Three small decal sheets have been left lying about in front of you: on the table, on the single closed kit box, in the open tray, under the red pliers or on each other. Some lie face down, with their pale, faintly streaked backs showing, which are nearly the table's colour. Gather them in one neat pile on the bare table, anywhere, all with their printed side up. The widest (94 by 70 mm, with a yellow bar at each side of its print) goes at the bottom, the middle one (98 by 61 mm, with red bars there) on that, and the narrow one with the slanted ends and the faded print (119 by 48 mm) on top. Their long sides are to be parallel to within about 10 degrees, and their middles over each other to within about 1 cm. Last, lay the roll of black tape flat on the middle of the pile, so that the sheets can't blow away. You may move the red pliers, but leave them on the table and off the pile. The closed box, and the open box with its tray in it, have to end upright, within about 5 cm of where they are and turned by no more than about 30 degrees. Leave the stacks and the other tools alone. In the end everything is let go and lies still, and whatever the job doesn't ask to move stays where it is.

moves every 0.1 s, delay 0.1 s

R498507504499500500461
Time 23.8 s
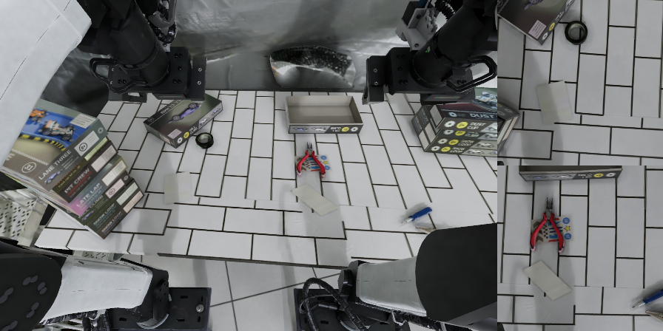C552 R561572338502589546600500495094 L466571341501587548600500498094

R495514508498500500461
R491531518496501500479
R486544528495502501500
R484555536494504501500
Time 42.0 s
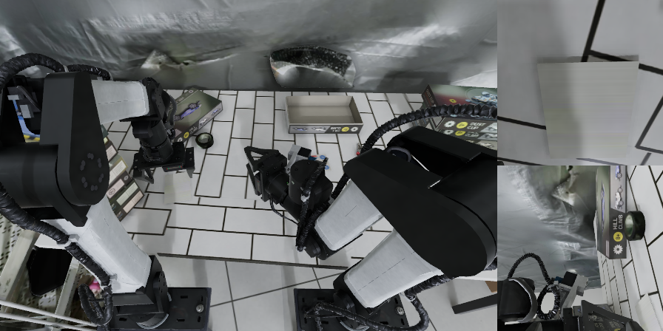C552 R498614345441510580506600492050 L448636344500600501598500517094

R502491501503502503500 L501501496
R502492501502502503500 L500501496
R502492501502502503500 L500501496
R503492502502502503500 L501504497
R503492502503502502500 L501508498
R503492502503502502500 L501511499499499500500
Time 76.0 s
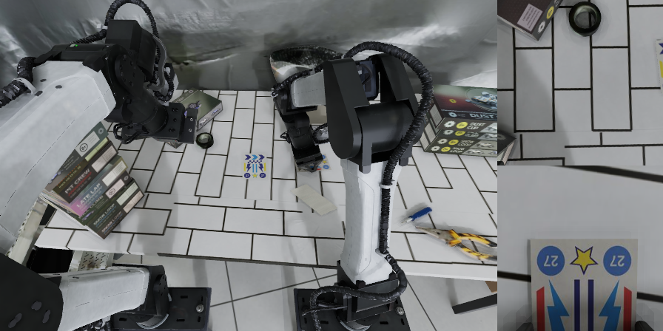C552 R544646365537593504509501400059 L458598345505588547599500489094

R473449497500468500500 L500494470
R460453493501457501500 L500499480
R451463488500450500500 L500503485497500501500
R449475486499448500500 L500502488
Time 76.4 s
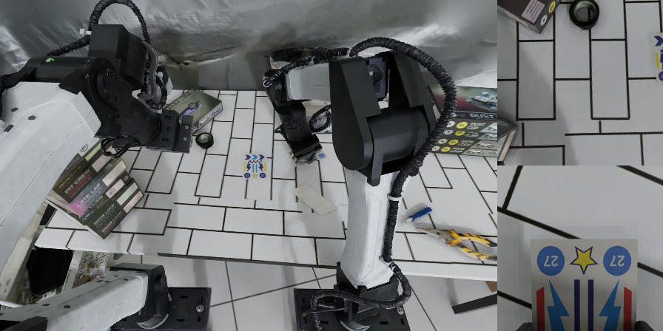C552 R536635363534593513536500407059 L457596339505586550599500489094

R447480491501447501500 L500500490
R445479496503447502500 L500498490
R442476499505446504500 L500498490
R444476501505447505500 L501498490
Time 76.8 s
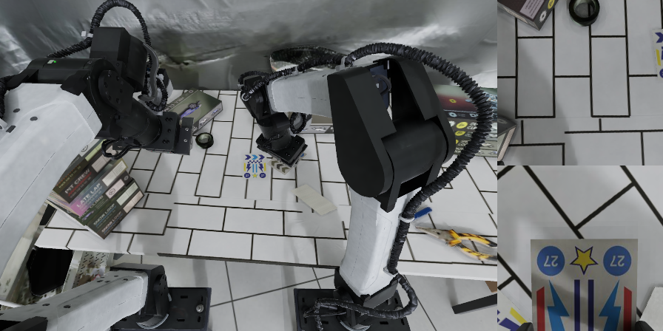C552 R521632357526594523577494437060 L457597339505587549599500489094

R446477500505447505500 L501498490
R452482501505455505500 L500498491
R456486500506462505500 L500498491
R468491503506474505500 L500498490
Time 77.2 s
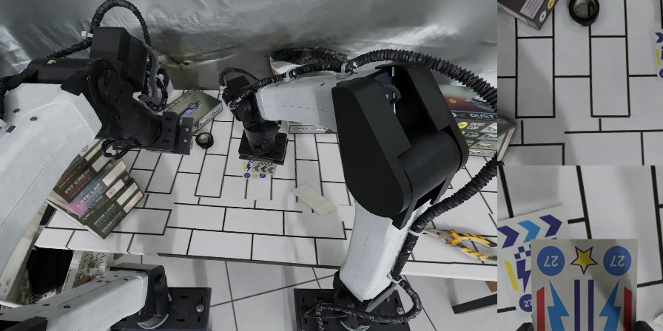C552 R508630354511595529598495479059 L457597339505587549599500489094

R478493505506482505500 L500498490
R484490508507489506500 L500498490
R486487508507493506500 L500498491
R487486508507495506500 L500498491
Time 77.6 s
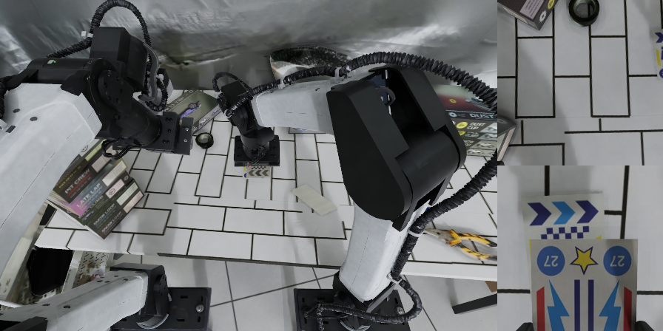C552 R504632353506595530600495495059 L457597338505587549599500489094

R488485508507496506500 L500498492
R489485507507497506500 L501499493
R489485507506497506500 L501499494
R489485506506497506500 L500499494
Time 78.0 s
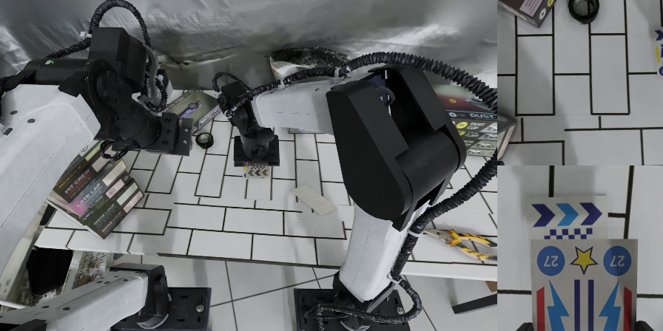C552 R504632353506595530600495496059 L457597338505587549599500489094

R489485507506497506500 L500499494
R489485507506498506500 L500499494
R489485507506498506500 L500499494
R490485507507498506500 L500499494
R490485507507498505500 L500499494
R490485507506498505500 L500499495
R489484507506498506500 L499500497
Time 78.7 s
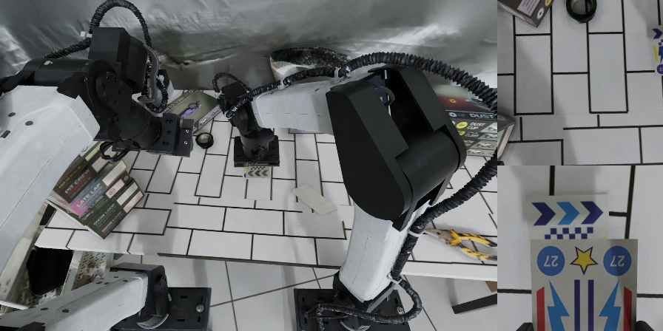C552 R504633353505595530600495496059 L458596337506587549599500488094

R490484507506498505500 L499500498
R489484507507498505500 L498500500
R490484507507498506500
R490484507506498506500
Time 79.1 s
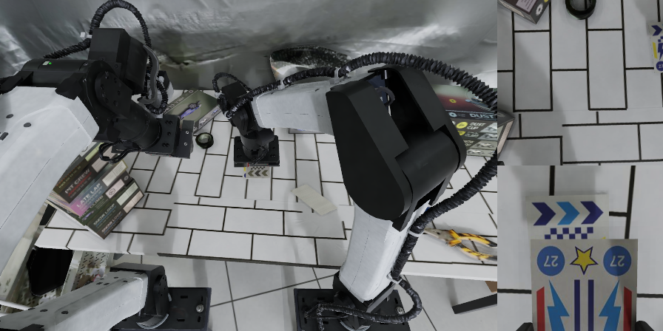C552 R504633353505595530600496496059 L458596336506587548599500489094

R490484507506498505500
R489484507507498506500
R490484507507498506500
R490484507506498505500
R490484507506498505500
R490484507506498505500
R490484507506498505500
R490485511506498505500
R490486514506498505500
R492492522506498505500
R493497530505498505500
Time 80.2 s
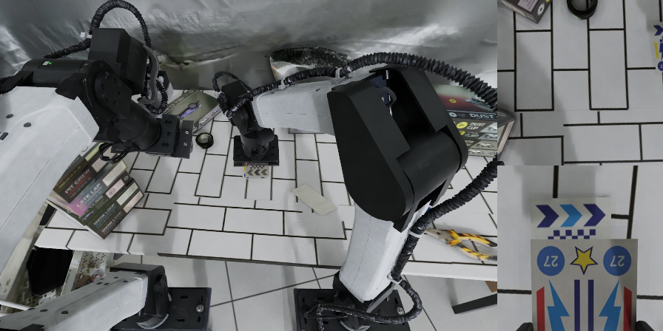C552 R503632354504595531600496497060 L458596336505587548599500489094

R493505530505499504500
R494515526504499503500
R494523516502499502500
R495525511
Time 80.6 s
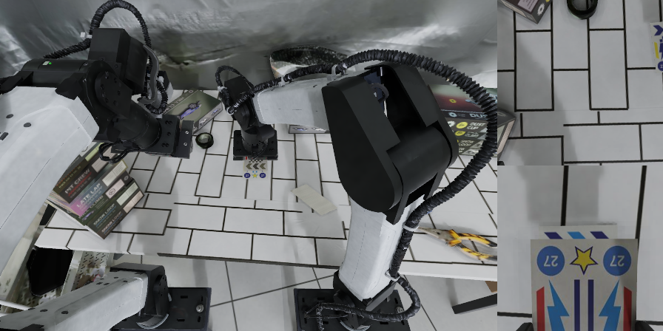C552 R502633359502594534600499498060 L458596336505587548599500489094

R497525507
R499526504
R499523504
R499520505
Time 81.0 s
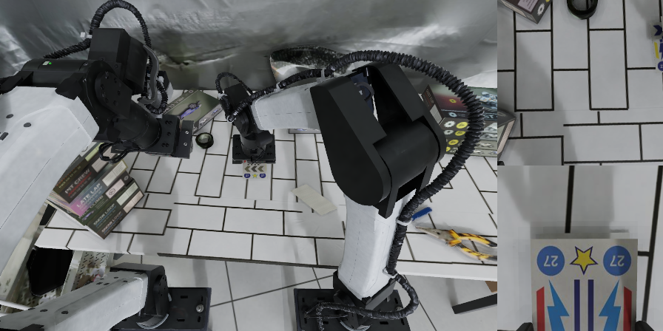C552 R502638360501594535600500498060 L458596336505587548599500489094

R499516504
R500515504
R500513503
R501513502
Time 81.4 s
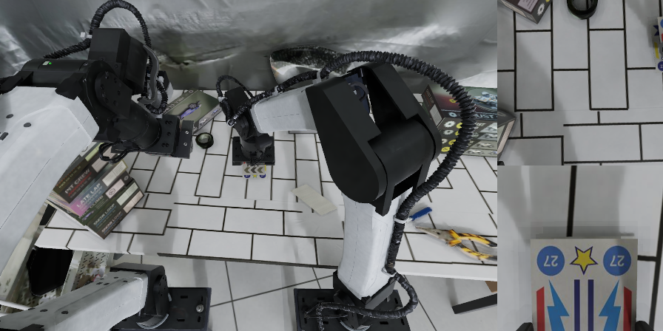C552 R501639361500593536600501498060 L458596336505587548599500489094

R501512501
R501512501
R501512501
R501512501
R501512501
R501512501
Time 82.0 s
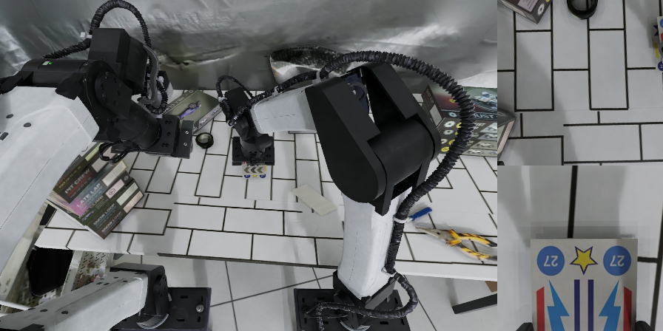C552 R501640361500593537600501498060 L458596336505587548599500489094

R501511501
R501506501
hold
hold
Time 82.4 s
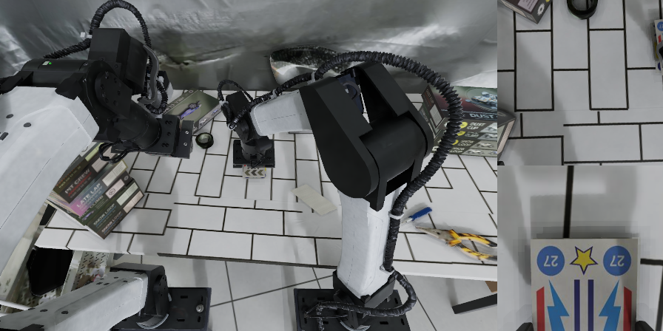C552 R501642361500594535600500498060 L458596336505587548599500489094

hold
hold
R500500500500500500535 L504501505499498495500
R500500500500500500535 L508502509498496490500
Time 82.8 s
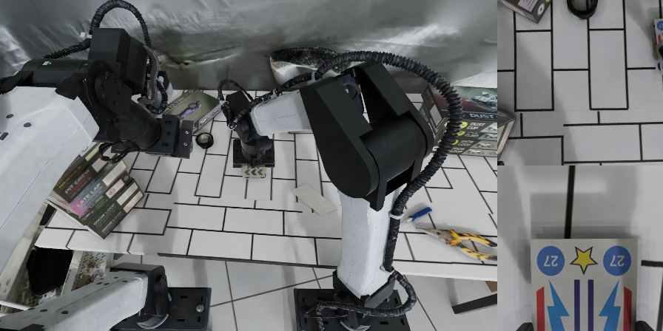C552 R501642361500594535600501498066 L458596336505587548599500489094

R500500500500500500521 L519506520495492477500
L527508529493489466500
R500491500 L535508538492486457500
R500482500 L542506542492485451500
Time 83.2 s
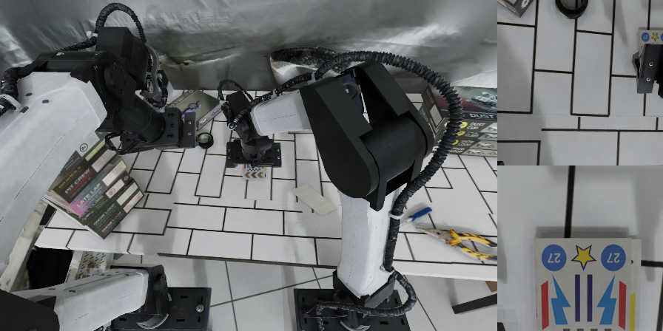C552 R501642361500594535600501498093 L461600341517589543598482499094

R504463496 L546503543493484448500
R508444493 L547500545494483446500
R523443481504489502500 L546499545493483445500
R537450469507479503500 L545503543491484445500
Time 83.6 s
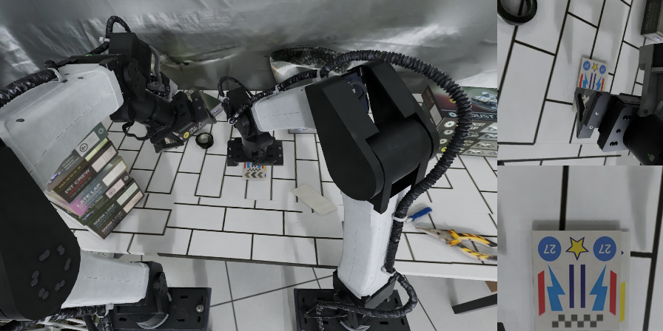C552 R503637360500594534600500499093 L472604354547577542579442519094

R553471453508471503500 L543505541490485445500
R554489449508466502500 L542502541491485446500
R549494452510462504500 L538497537494487452500
R545492457513459505500 L533491533496489457500
